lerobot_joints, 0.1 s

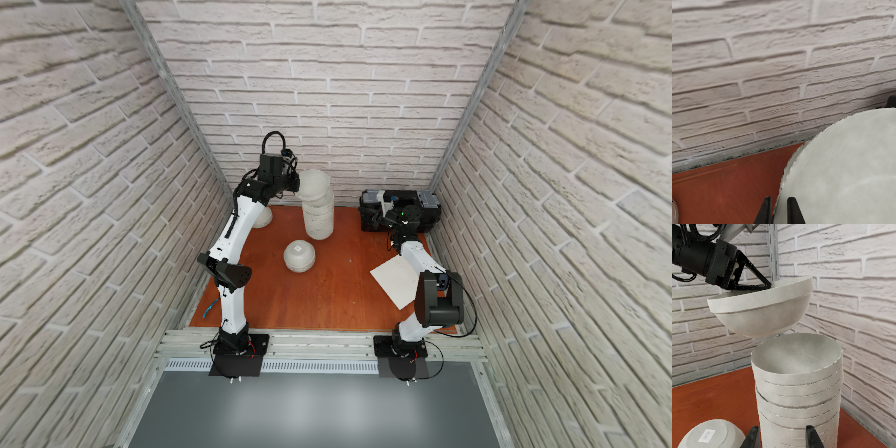R joints 1 91 62 41 -61 11, 422 -155 341, 46 88 9, 89 -46 -2, 23. L joints -21 118 142 -51 -5 -4, 528 118 397, 86 -24 -45, -26 -97 3, 8. Camera -112 -50 877, 64 0 -77, 1 -100 1
{"right_j1.pos": 0.9, "right_j2.pos": 91.0, "right_j3.pos": 62.0, "right_j4.pos": 41.1, "right_j5.pos": -61.4, "right_j6.pos": 11.4, "right_grip.pos": 25, "left_j1.pos": -20.9, "left_j2.pos": 117.9, "left_j3.pos": 142.2, "left_j4.pos": -50.9, "left_j5.pos": -5.0, "left_j6.pos": -3.9, "left_grip.pos": 8}

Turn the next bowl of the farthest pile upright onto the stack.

{"right_j1.pos": 0.9, "right_j2.pos": 91.0, "right_j3.pos": 62.0, "right_j4.pos": 41.1, "right_j5.pos": -61.4, "right_j6.pos": 11.4, "right_grip.pos": 26, "left_j1.pos": -22.6, "left_j2.pos": 123.9, "left_j3.pos": 145.8, "left_j4.pos": -50.2, "left_j5.pos": -13.5, "left_j6.pos": -8.3, "left_grip.pos": 0}
